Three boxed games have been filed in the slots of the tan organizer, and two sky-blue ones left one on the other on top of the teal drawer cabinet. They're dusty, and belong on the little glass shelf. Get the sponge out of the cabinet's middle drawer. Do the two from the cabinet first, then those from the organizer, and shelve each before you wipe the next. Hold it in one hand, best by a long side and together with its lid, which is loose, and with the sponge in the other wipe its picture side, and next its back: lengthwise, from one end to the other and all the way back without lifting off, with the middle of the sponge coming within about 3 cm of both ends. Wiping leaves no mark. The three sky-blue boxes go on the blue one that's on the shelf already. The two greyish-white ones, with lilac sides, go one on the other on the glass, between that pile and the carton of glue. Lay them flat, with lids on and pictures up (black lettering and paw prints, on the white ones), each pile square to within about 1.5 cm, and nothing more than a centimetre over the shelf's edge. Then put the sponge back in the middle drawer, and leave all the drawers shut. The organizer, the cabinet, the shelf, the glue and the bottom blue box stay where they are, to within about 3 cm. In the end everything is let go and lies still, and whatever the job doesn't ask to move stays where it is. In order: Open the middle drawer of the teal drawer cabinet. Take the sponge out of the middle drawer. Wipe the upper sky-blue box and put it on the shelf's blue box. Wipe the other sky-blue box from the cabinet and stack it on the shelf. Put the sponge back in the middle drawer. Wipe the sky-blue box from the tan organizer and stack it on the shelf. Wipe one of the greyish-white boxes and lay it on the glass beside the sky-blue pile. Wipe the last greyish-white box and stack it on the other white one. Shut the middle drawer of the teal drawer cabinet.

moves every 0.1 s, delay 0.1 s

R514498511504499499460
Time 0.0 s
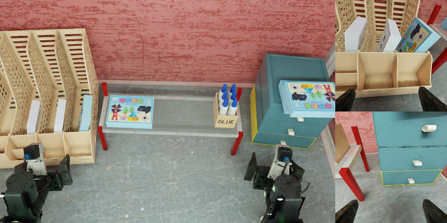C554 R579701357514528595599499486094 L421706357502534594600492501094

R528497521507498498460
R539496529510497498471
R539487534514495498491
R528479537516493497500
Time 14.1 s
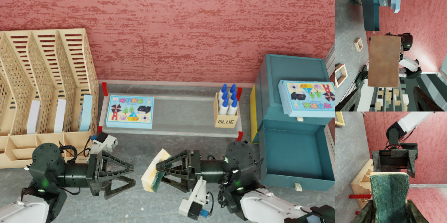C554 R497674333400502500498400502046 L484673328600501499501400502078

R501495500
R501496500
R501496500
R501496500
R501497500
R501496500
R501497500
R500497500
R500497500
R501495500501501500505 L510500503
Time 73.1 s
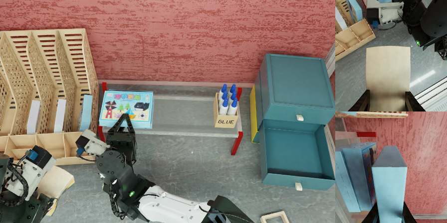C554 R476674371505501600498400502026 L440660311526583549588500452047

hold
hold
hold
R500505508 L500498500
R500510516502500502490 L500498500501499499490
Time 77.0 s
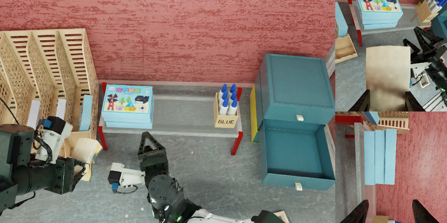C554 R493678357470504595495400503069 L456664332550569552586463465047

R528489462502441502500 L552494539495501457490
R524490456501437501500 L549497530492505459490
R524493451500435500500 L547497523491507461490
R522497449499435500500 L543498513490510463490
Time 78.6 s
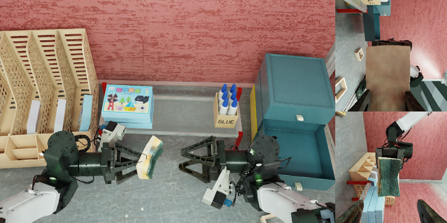C554 R511671339400500502500400496078 L492672336600502503502400500047

R502507496494499499500 L513505496498502499490
R502507496494499499500 L505503501
R502508496493499499500 L503503502
R502508496493499499500 L503504502
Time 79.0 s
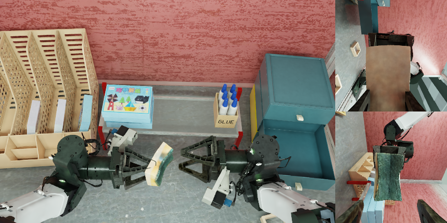C554 R511671339400500502500400496078 L496673333600501498501400502047

R502508496493499499500 L503505503
R502508496493499498500 L503505503
R502509496493499498500 L503505503
R502508496494499499500 L503505503
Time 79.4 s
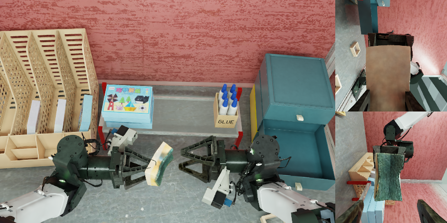C554 R511671339400500502500400497078 L496672333600501498501400502047

R502506496495499499500 L503505503
R502506496496499499500 L502504502
R502506496496499499500 L501502502
R502506496495499499500
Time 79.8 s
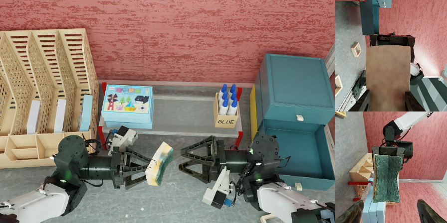C554 R511671339400500502500400497078 L496674333600501499501400503047

R502506497495499499500
R502506497496499499500
R502506497496499499500
R502506497495499499500
R502506497496500499500
R502506497496500499500
R502506497495500499500
R502506497495499499500
R502506497496499499500
R502506497496499499500
R502506497495500499500
R502506497495500499500
R489509500494501499500
R476512503493501498500 L500500499
R470513505493502498500
R468513507493502498500
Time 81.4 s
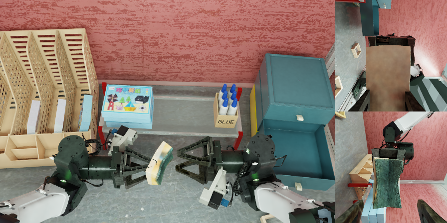C554 R507671338400500500500400499078 L496674334600501499501400502047

R474512507494504498500
R477511507495504498500
R486509505496504498500
R493508505496503498500
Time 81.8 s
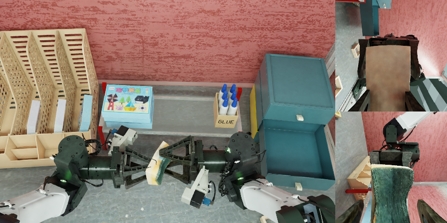C554 R498673339400501501499400501078 L496674334600501499501400502047

R499508504496503498460
R500508504496502498460
R501507503497502498460
R501507503496502498460
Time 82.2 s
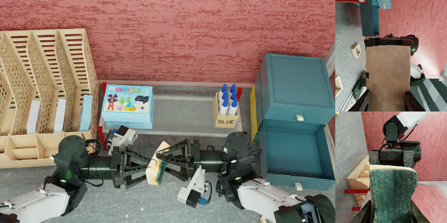C554 R497673340400501502499400501048 L496674334600501499501400502047

R501508503496502498460
R501508502496502498460
R501508502496502498490
R501507502496502498490
R501507502496502498490
R501508502496502498490
R501508502496502498490 L500500499500500500525
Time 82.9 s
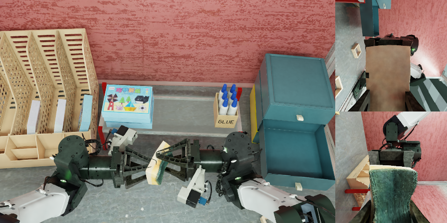C554 R497673340400501502499400501048 L496674334600501500501400502047

R501507502496502498490 L500500499499500500525
R501507502496502498490 L500500499499500500522
R501507502497501499490
R501506501
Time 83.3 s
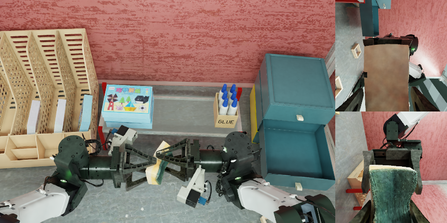C554 R497674340400501502499400502048 L497674334600501500501400502071

R501506501
R501504500 L479499496501500500500
R501504500 L459497493503501500500
R501504500 L453499502506494501500
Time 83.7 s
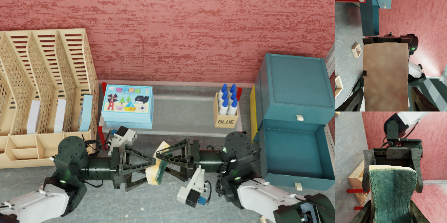C554 R497674340400502502498400503048 L495674333600501500501400502071

R501504501 L458499513509488502500
R512490513488509498490 L479503521515482505477
R523476526479517498490 L492509528519477508477
R532470532469524497490 L494513537523471513487
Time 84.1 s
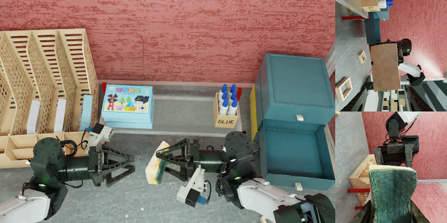C554 R497674342400503505498400507048 L483673337599502512503400492055

R537467534465527497490 L491516543526466518500
R538477528461528498490 L486519543527465524500
R539490524456528498490 L479521543527464528500
R543499518454529499490 L472523540525464533500
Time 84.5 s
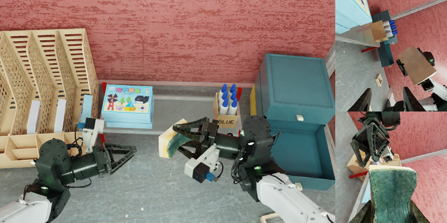C554 R508662352405508529502406533048 L482677348590509542523407471048

R546499513455529500490 L466525537524465536500
R548498504457530501490 L461525531521467541500
R549498497458530502490 L456524527519468544500
R550500489459531503490 L452522520516469548500
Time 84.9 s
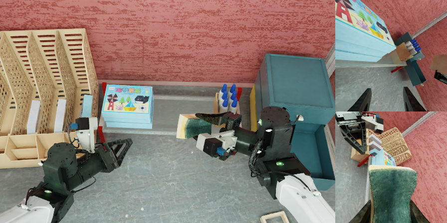C554 R522660358416523550517425563048 L476683358567521571561430463048

R552501483460532503490 L448521514514470551500
R552504475460533503490 L444520507510472554500
R552505469461533504490 L441518503507473556500
R552507460463534504490 L443511503504475554500
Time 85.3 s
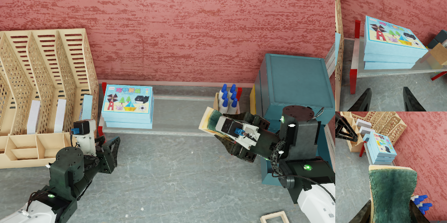C554 R537658355433540563541450576048 L464687362534531589592471475048

R552508454464534504490 L446504503502477551500
R550509445465535504490 L451506510500480543500
R548509440466535504490 L456506517500482535500
R544511433467535504490 L467510528500487525500
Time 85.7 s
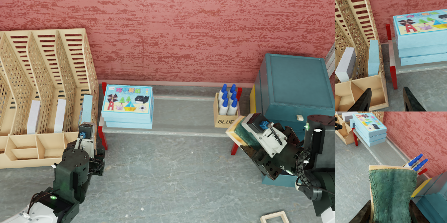C554 R552657344454558567568474569048 L451690363500535594598516493048

R542513429468535504490 L475513534499491517500
R538514424469534504490 L481505527501494510500
R536514420470535504490 L488495517503496505500
R523512439477525503490 L493491509503497502500
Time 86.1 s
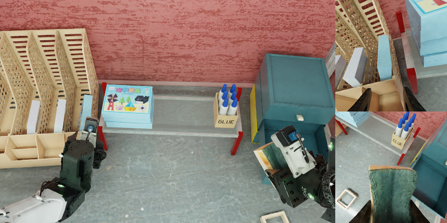C554 R565658326474574562588492546048 L445696370488537592594534499048

R512510459484515502490 L495492507503497501500
R504509478490507502490 L495493507502497501500
R502507486494504501490 L495494506
R501504490496502501490 L496495506
